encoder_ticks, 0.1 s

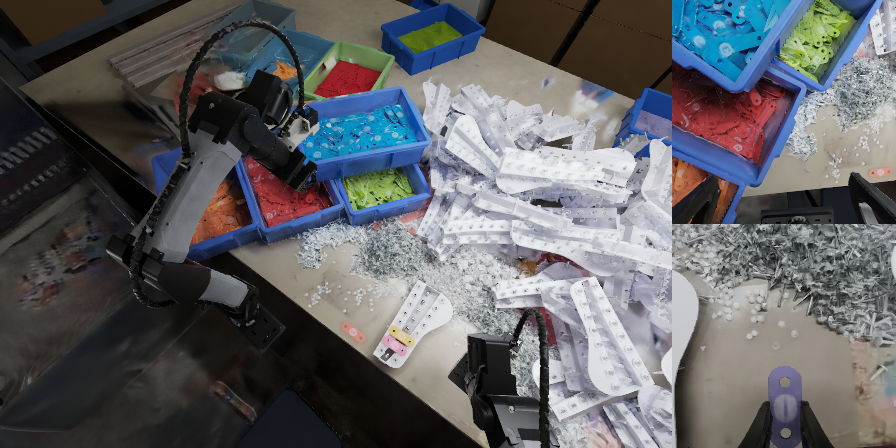R joints 37 69 44 -45 16 37, 229 -193 84, 42 -1 -91, -4 -100 0, 23. L joints 12 78 99 -85 7 11, 276 347 294, 45 -2 -89, -2 -100 1, 93. Camera -8 -3 823, 39 32 -87, 64 -77 0
2472,2834,2546,1539,2226,2470,23,2182,2931,3169,1084,2124,2175,93

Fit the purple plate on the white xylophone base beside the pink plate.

2512,2799,2529,1577,2158,2283,18,2182,2931,3169,1084,2124,2175,93
